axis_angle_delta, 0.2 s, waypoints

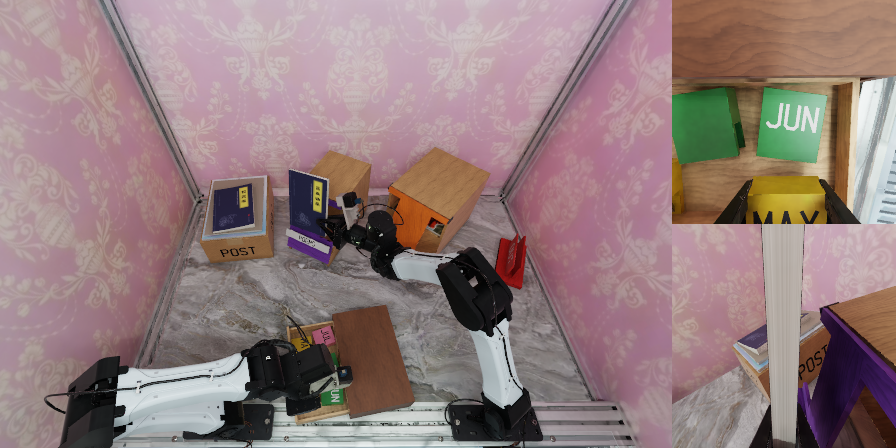R 461 103 188, 48 87 -3, 83 -47 -31, 10. L 53 113 56, 6 -29 -95, -98 -18 -1, 46. Camera -122 61 885, 63 0 -77, 0 -100 0

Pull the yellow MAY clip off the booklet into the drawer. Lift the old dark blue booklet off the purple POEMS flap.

right position: -2.0 0.8 4.1; rotation: 0.79 0.61 -0.06 7.3; gripper: 0.0
left position: -0.2 0.9 -0.5; rotation: 0.91 0.42 0.00 2.3; gripper: 0.0
